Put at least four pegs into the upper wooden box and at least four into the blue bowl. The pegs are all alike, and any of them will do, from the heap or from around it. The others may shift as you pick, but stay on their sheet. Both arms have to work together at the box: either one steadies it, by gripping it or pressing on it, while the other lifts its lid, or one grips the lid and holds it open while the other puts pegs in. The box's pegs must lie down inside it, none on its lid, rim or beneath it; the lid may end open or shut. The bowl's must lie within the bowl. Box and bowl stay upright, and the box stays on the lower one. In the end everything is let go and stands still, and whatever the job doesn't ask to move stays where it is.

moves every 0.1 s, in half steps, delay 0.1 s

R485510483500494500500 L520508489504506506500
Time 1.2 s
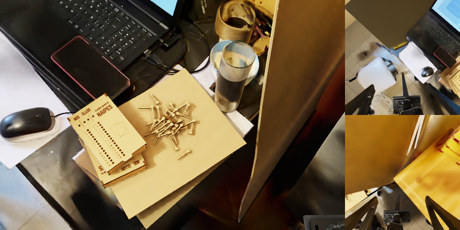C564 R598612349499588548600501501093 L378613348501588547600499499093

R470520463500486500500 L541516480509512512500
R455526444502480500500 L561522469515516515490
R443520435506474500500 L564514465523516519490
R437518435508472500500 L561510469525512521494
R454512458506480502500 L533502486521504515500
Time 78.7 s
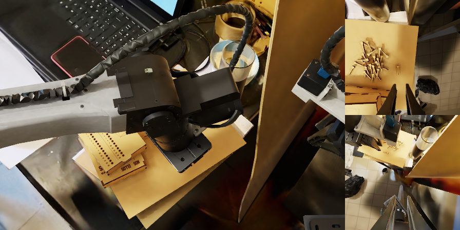C564 R552634309459587527557501582024 L506662313518598512561499421018

L478532501497496512500
L478530501497496512500
L478528501497496512500
L478524501497496512500
L480522501497496512500
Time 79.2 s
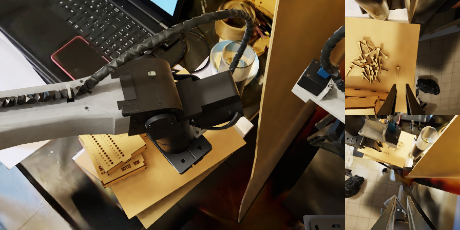C564 R552634309459587528557501582024 L506664313517598512562499421018

L482520501496498510500
L486514499498498508500
L492506498
hold
hold
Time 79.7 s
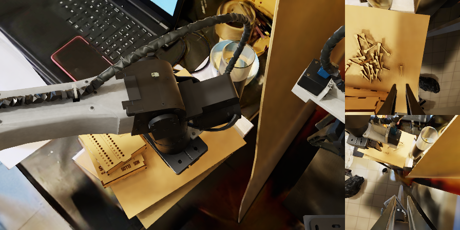C564 R552634309459587528557501582024 L503667313512599511563501422018

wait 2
L506506504
L512514509
L515520511
L519522513
L519514513
L519510511502502492500
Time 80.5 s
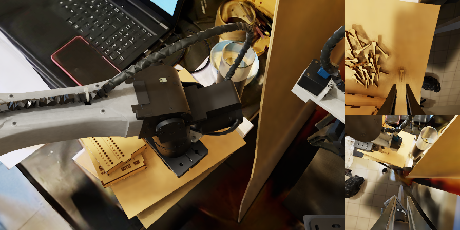C564 R552634309459587528557501582024 L503672313509599510563502423018

L516512509502502492500
L510518508
L508520506
L510520506
L510514506
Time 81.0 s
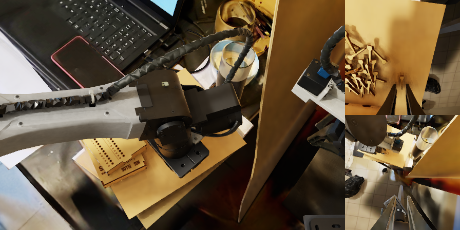C564 R552634309459587528557501582024 L504675314510599510564502423018

L510514506
L510514506502502496495
L510514506502502496495
L510514506502502496494
L510514504
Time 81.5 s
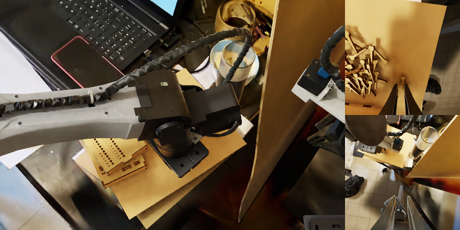C564 R552634309459587528557501582024 L504675314510599511564502423013

L512514501
L512514501
L512514501
L512512501
L512512501500502496495
L512512501500502496495
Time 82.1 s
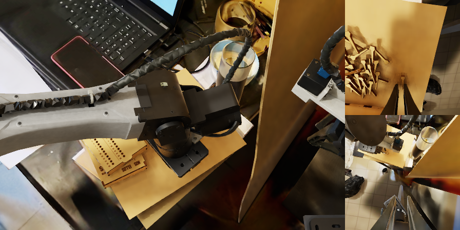C564 R552634309459587528557501582024 L504675315510599512564503423009

L510512502500502496495
L508512500
L508512500
L508512500
L508512500
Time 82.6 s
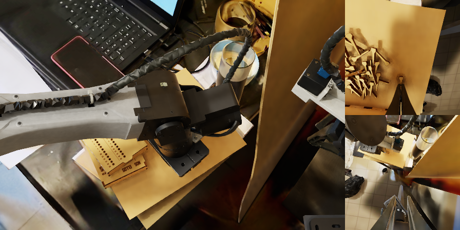C564 R552634309459587528557501582024 L504675315511599512564503423003

L508490500500502494507
L510470500501502488500
L514440501503502482500
L516410501505502476500
L514412501505502478500
L510418502505502480500
L508432502503502484500
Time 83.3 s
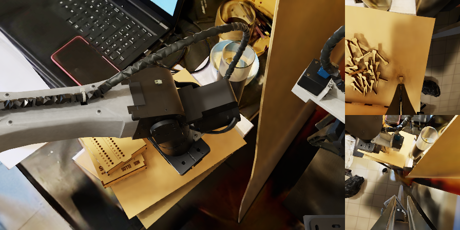C564 R552634309459587528557501582024 L505672315515598512564500423003

L504446500503502488500
L502452500502502490500
L502452500504502490500
L502454500502502492500
L500466502502502494500
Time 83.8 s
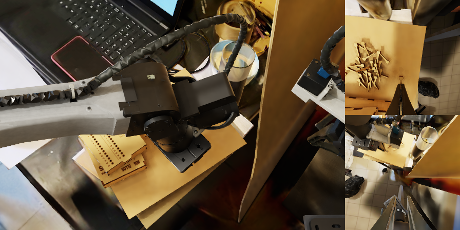C564 R552634309459587528557501582024 L506667315520597513564497423003

L500484500
L500496502
hold
hold
hold
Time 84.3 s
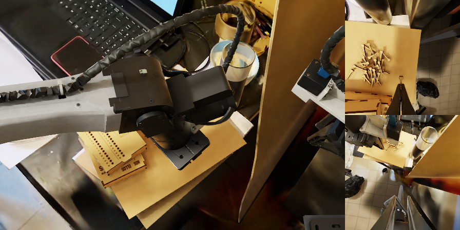C564 R552634309459587528557501582024 L506664315522597514563497422003

hold
hold
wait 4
L499502530506506492500
L497498558509512484500
L494496584513518477500
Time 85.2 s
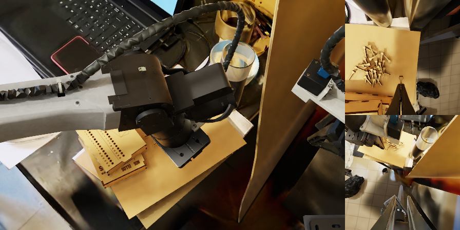C564 R552634309459587528557501582024 L506664317523596514562496422003

L498484594517522469500
L512476578518524467500
L517476571518528467500
L521478573518530465500
L519482565517528469500
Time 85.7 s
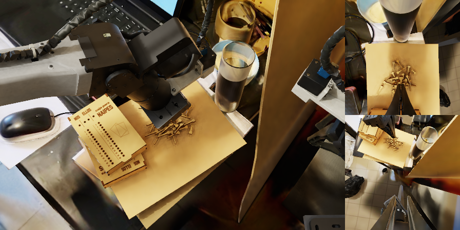C564 R552634309459587528557501582024 L503664334537591518554495416003

L514482573518526467500
L516476575520528465500
L517474563518526467500
L519472563518526467500
L519472555517526469500
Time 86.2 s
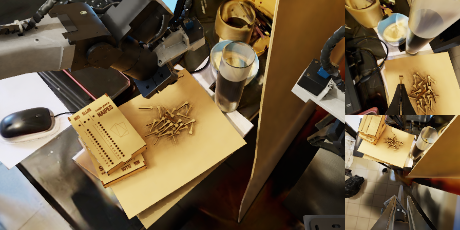C564 R552634309459587528557501582024 L501664350552583520543494410003

L518480547515526473500
L516488539513522477500
L515498523509518482500
L517504515507516486500
L515512513505514488500
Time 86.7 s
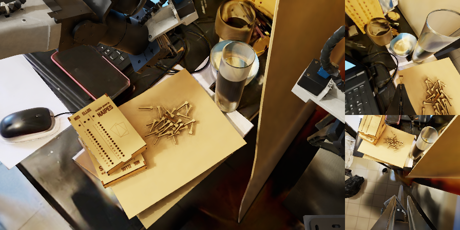C564 R552634309459587528557501582024 L502658360565574520534496406003

L511518514504512490500
L509520516504510492500
L509526516502510492500
L511528514502510492500
L511528514502510492500
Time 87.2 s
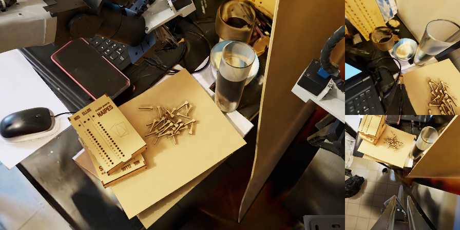C564 R552634309459587528557501582024 L502657364569569520529498404003

L510524510500508494500
L512524503500506496500
L512522499500506498500
L512520497500506496500
L512520497
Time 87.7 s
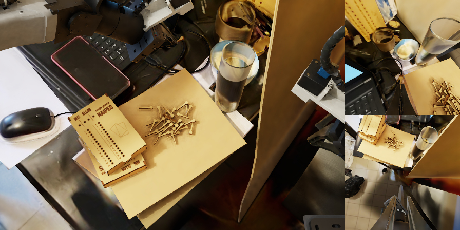C564 R552634309459587528557501582024 L502658366571568519528498404003

L512520497
L510520498
L506518498
L502512496
L500506496
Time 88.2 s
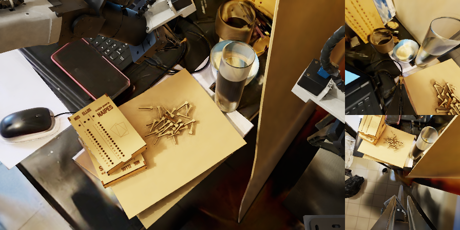C564 R552634309459587528557501582024 L504659366572567518526498403003

L500504496
L500500498
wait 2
L528502505500506498500
L559504511502510494500
L555502511502510494500
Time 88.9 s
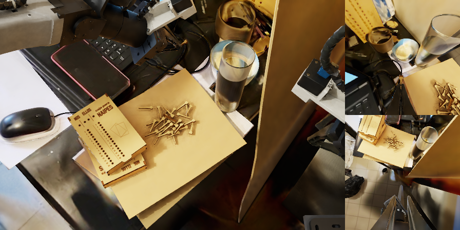C564 R552634309459587528557501582024 L505661366573566517525497403003

L562500507502512492500
L570494505504516490500
L575488510505516488500
L578496508503518488500
L578504504502520490500
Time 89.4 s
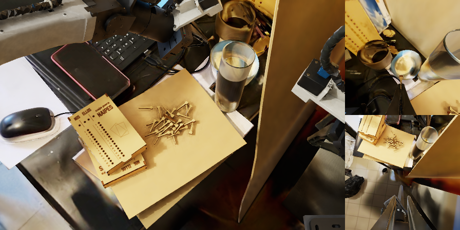C564 R552634309459587528557501582024 L518663370578561512517499401003

L560502503502516492500
L544514496500512496500
L532524492498510498500
L526530497498506498500
L520540497
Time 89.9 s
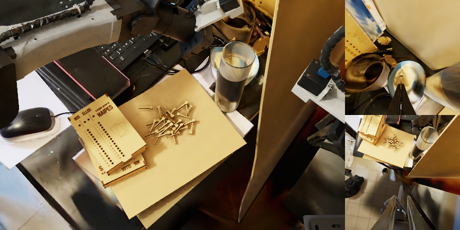C564 R552634309459587528557501582024 L529667372582557507509499400003

L512538495
L512530497
L510516498502502496514
L508510498502502498509
L506506496
